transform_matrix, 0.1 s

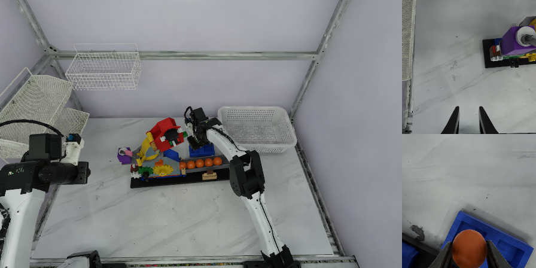R 526 -37 55, 35 23 -91, 54 -84 -1, 39. L 249 324 267, 52 -1 -85, 0 -100 1, 21. Camera -120 -41 891, 65 -2 -76, -2 -100 1
right matrix: 0.765 0.544 0.346 0.526 0.492 -0.839 0.231 -0.037 0.416 -0.006 -0.909 0.055; gripper: 0.039
left matrix: 0.855 -0.001 0.519 0.249 0.003 -1.000 -0.005 0.324 0.519 0.006 -0.855 0.267; gripper: 0.021

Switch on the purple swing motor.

right matrix: 0.763 0.537 0.360 0.526 0.486 -0.843 0.230 -0.038 0.427 -0.001 -0.904 0.061; gripper: 0.036
left matrix: 0.854 -0.002 0.520 0.249 0.001 -1.000 -0.005 0.324 0.520 0.005 -0.854 0.267
